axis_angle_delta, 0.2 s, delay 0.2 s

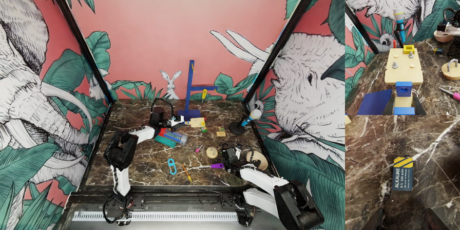R 230 -318 18, 52 -37 -77, -54 -84 4, 54. L 388 -24 185, 12 -98 -17, -94 -6 -35, 20. Camera -106 52 886, 62 0 -78, 0 -100 0

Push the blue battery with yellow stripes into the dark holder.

right position: 1.1 -0.4 1.0; rotation: -0.20 -0.88 -0.42 5.6; gripper: 5.4
left position: 0.0 0.0 0.0; rotation: 0.06 0.78 -0.62 0.1; gripper: 0.0
